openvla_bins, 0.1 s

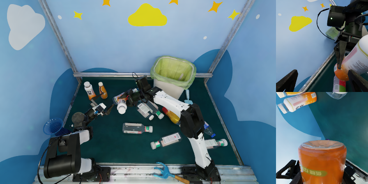R -102 60 829, -89 32 33, 43 83 36, 46. L -177 43 752, 67 -67 31, 64 74 20, 85. Camera 862, 1 -64 -77

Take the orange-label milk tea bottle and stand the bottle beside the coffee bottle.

128 127 128 122 127 132 122 131 130 124 131 129 134 242
